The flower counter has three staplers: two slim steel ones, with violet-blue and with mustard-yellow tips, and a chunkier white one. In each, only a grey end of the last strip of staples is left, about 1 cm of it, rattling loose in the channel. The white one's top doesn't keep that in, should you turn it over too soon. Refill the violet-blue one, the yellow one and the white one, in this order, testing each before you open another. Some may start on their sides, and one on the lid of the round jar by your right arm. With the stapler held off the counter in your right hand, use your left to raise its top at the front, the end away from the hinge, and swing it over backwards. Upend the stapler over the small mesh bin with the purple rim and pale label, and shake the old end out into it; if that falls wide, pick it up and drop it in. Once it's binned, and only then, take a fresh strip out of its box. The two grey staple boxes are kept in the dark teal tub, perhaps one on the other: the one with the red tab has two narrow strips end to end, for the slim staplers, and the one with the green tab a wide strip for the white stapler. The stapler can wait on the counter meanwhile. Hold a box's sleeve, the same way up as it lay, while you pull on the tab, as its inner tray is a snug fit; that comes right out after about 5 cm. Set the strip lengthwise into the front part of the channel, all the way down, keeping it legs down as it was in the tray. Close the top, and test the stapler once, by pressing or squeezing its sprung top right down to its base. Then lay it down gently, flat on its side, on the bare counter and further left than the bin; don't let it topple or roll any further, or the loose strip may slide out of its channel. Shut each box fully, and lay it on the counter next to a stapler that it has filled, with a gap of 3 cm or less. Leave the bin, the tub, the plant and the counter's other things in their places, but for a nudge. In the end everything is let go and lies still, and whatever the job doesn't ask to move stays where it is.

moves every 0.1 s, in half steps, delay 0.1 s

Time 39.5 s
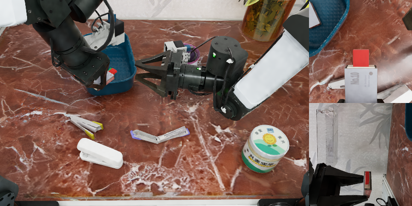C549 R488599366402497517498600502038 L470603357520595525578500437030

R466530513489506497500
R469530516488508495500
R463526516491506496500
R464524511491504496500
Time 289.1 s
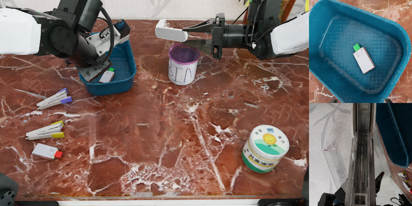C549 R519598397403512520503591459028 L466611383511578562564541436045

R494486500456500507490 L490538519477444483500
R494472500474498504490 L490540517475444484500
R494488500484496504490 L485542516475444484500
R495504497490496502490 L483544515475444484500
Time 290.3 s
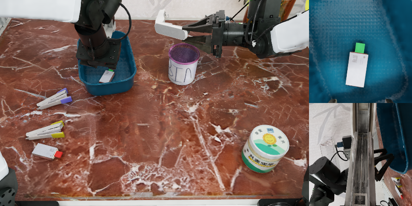C549 R518597397403511519511599500028 L467625394502593536600501491047

R498502492624472467490 L492522484490486501500
R501494487587472462490 L491518488493490504500
R504486484555474457490 L491518490493494504500
R508478475540476453490 L491518490493494506500
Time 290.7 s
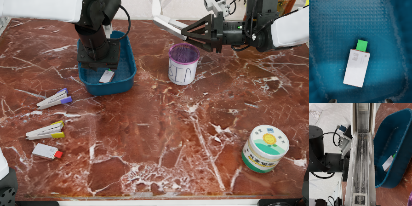C549 R518597398403517516523584549028 L467626393502594534600499496047

R513484468529478451490 L492516492495496505500
R513498460522478449490 L493514496497498505500
R514510455516478449490 L493508498
R513512451514478447490 L496504499
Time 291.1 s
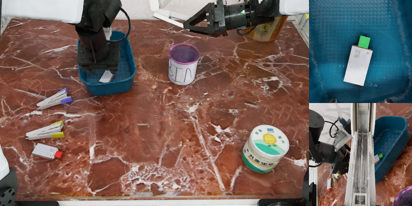C549 R520593398407535514534565568028 L467627392501595532600499498047

R513510453516480449490 L496504499
R514512455516480449490 L498504499
R516514457516480449490 L498504499
R517508461518480450490 L500504498
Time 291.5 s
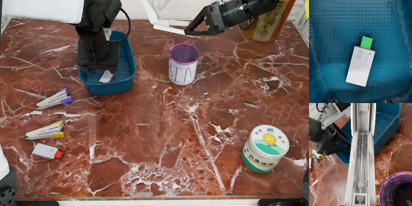C549 R521596395419558511543544579028 L466627392500595532600501498047

R516506465517482452490 L500504498
R516506465516482457490 L499504496
R515502469514486464490 L501502498
R514492474508490475490 L500502498
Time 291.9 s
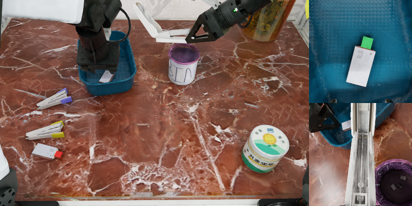C549 R523600393431571512544528585028 L466628392500595532600501498047

R509484479503494487490 L500502500
R505480480499496494490 L500502498
R501478479
R499476480
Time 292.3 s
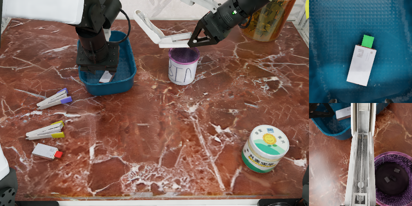C549 R524601392437576513543521588028 L466628392499595531600501498047

R499476480 L503496503
R498478482 L503496503
R498486484 L502496501
R497496488 L500496502
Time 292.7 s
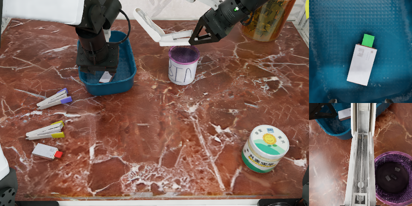C549 R524598391437577512543521588028 L466628392499595532600501498047

R498502492 L500496502
R498502499
R498502500
hold
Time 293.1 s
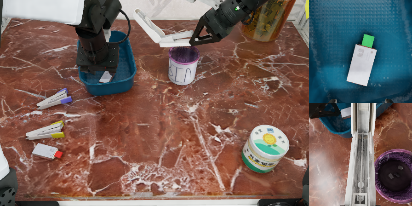C549 R524598390437577511543522588028 L466628392499595532600501498047

hold
hold
hold
hold
hold
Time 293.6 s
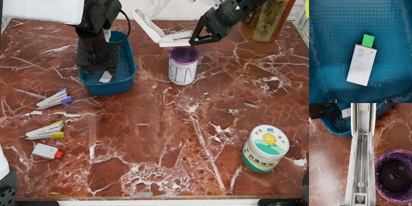C549 R524598389437577511542523588028 L466628392499595532600501498047

hold
hold
R499502502 L497498505494514501500
R500502502 L494498508490530501500
L492500510486542501500
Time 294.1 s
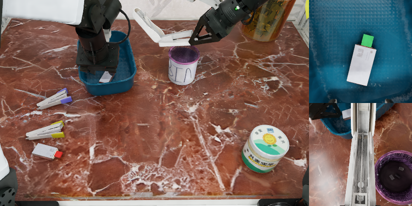C549 R524598389436576511542523588028 L466628392500595531600502495047

L489508507480548503500
L495516495482538502500
L501516487484526500500
L502512485487514499500
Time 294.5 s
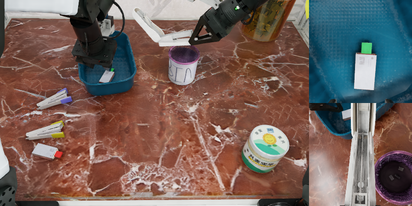C549 R524598390436576511542523588028 L464627395504596527597503475047

L501510489491506498500
L501510496493504498500
L501510496493502498500
L500508498
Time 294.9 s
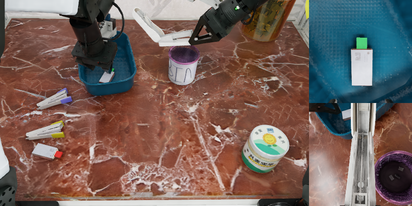C549 R524598390436576511542523588028 L465628393505597524596502472047

L498504499
hold
hold
hold
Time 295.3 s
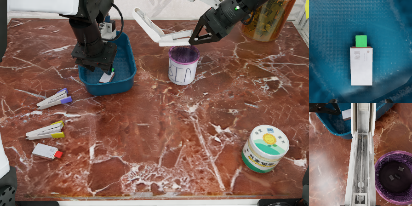C549 R524598390436576511542523588028 L465628393506597522596501472047

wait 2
R498500492503486505490
R494496485505472511490
R489504464508460515490
R484514444506454517490
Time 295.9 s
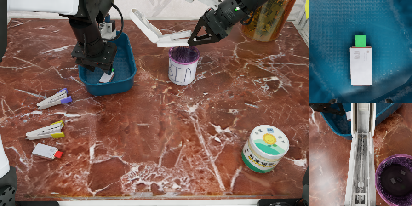C549 R523598389434575508535522591028 L465628393506597522596500472047

R481526424507452519490
R479540410506452517490
R483528424508462516490
R478518427513464517490 L501514504
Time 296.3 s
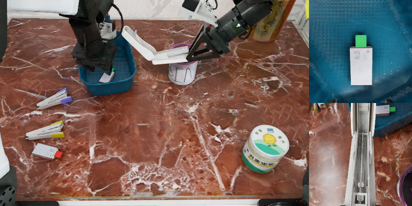C549 R521605380429570494515524596028 L465628393506597522596500472047

R473512426516464521490 L502528508
R472516422516464521490 L505538511
R473524418513464519490 L505546511
R474530420511464520490 L502546510
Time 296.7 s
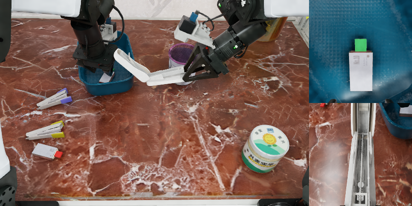C549 R518612368426565483496521598028 L465632395506597522596500472047

R474530422511464520490 L502546508
R476534421511464520490 L501542504
R476540421512462522490 L500538500
R480540427509464520490 L498532499
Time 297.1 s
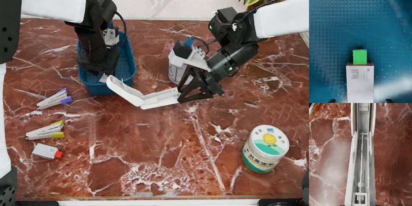C549 R514620358425561474478514596028 L466636397506597523596500472047

R480550429507462521490 L497526497
R482560430507460519490 L496522493
R489550439504466516490 L496520491
R493548446504464517490 L495518489
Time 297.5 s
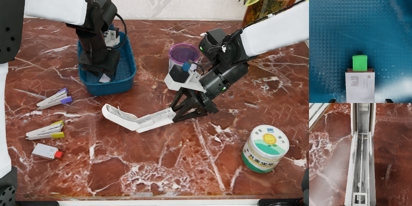C549 R511627350426557465462508592028 L466637397507597524596500472047

R495544454505460519490 L495518489
R497552464500468516490 L495518489
R498550469499478511490 L496516491
R502532475496488507490 L499510496
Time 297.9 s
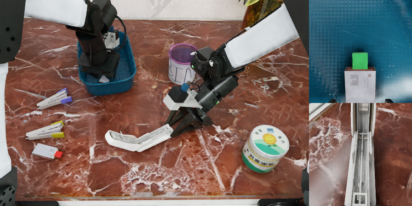C549 R510637346429554455447502585028 L466638396506597523596500472047

R501518479495492505490 L500504500
R500508477493496504490 L500500500500498500495
R503506479492496500490 L500500500500498500495
R505504478491498498490 L500500500500498500495
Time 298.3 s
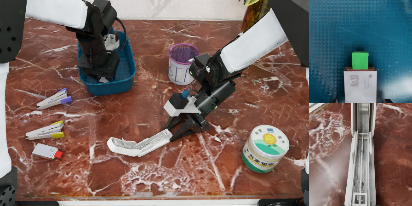C549 R510640346428552454445497583028 L466639396506597522596500472042

R506504476491498496490 L500500500500498500495
R506504476491498496490 L501500498500500500495
R508504475489498497490 L501500498500500500495
R508504475489498497490 L501500498500500500495
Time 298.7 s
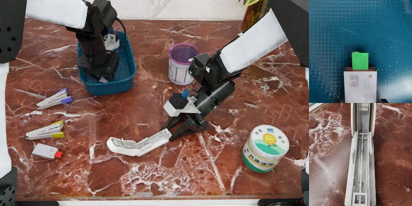C549 R509640346428552454444497583028 L465639396506597522596500472036

R509504479491498496490 L502498500500500500495
R508504482493498496490 L502498500500500500495
R505502488495500497490 L502498500500500500495
R503502495 L502498500500500500495
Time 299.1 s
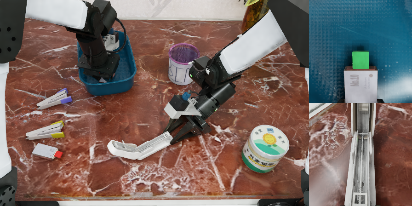C549 R510640344429551452444500583028 L465640396506597522596500472031

L500498500500500500495
L502498501500500500495
R502502501500500498523 L502498500500500500508
R502502501500500498523
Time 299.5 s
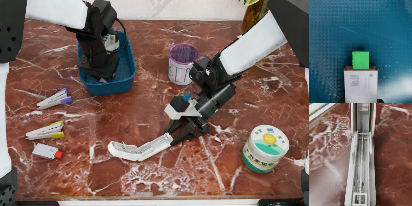C549 R510640343429551451444501583029 L465640396506597522596500472030

R502502501500500498520
hold
R501502504
R501502504
R518488516 L500474502
R536476528 L500452502
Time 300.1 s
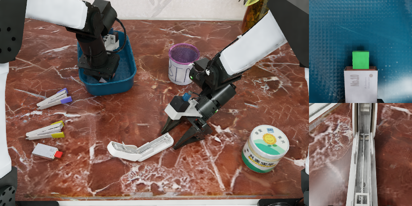C549 R510640343429550450444502583050 L465639396506597522596500472030

R544466534492506500500 L501424496502506500500
R543464532484512500500 L502402491504514499500
R531466517469516500500 L505392470504520499500
R517462508459520502500 L508386459506526499500
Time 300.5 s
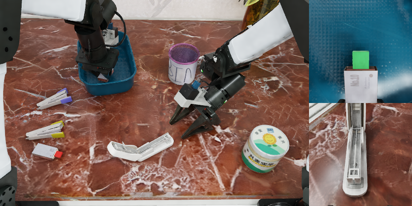C549 R516636349427549452448505585050 L465633395505598520596501471030

R505468505466516504500 L507416463504520499500
R496460509465520507500 L511428452501522498500
R491454515460524506500 L512438439501524498500
R491460515468520506500 L510450450501520498500
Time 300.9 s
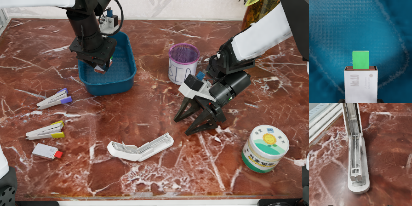C549 R517632349423539450455521587050 L466621389507598521593501463030

R488454517464524505494 L511446437501522498500
R484450518458526504494 L512450431502522500500
R488456517466522504500 L507466438500518500500
R483450523464524505500 L510462432500520500500
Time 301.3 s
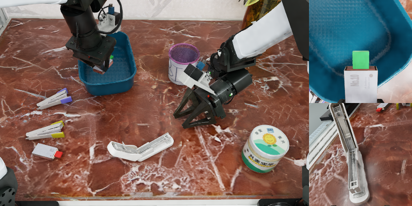C549 R516628351418531452463535586044 L467614380509597520589501455030

R480444526460528506500 L509460428501520498500
R481450523468524506500 L507470438500518500500
R476442527469524508500 L509466430501520498500
R472432528469526508500 L509464428501520498500
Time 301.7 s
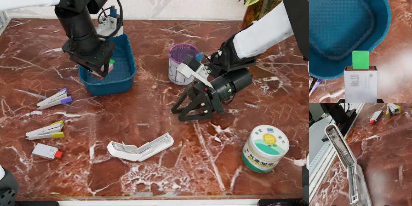C549 R514624353413523457473552581044 L469609372511597520586501449030

R478438526478522510500 L505476437500518500500
R472432528476522510493 L507470430500520498500
R462430530472524511493 L508470426500522498500
R467442523478518510500 L504478435500518500500
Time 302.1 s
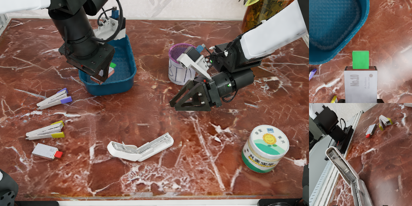C549 R511619355408517465484566574038 L470606362512597519582501443030

R461430533476520512500 L502482458500514498500
R457420542475524515500 L499492480500508500500
R453412541470528514500 L499500488498506500500
R448400540467530515500 L499500490
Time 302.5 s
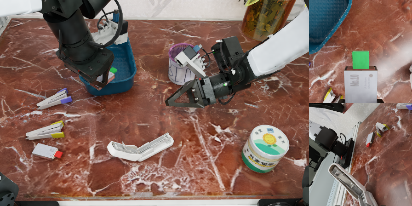C549 R508617356405512471491578561038 L470603358513597519580501440030

R444392541465534515500 L498500492
R442390541461540516500 L499498494
R447394542459544517500 L499498496
R453404541459544517500 L500496498
